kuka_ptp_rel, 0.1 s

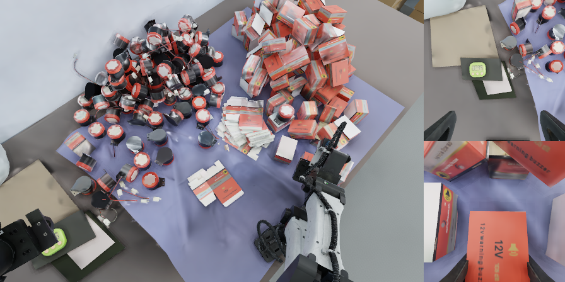R joints -60 45 14 -25 -3 -3, 116 -408 32, 34 -46 -82, -82 -58 -2, 50. L joints 13 77 97 -83 5 12, 278 279 299, 46 1 -89, 0 -100 -2, 94. Camera 54 0 800, 37 -23 -90, -53 -85 0

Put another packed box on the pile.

R: PTP_REL {A1 -0.27, A2 0.00, A3 0.09, A4 -0.21, A5 -0.28, A6 -0.13}
R: GRIP(44.6)
L: GRIP(94.0)
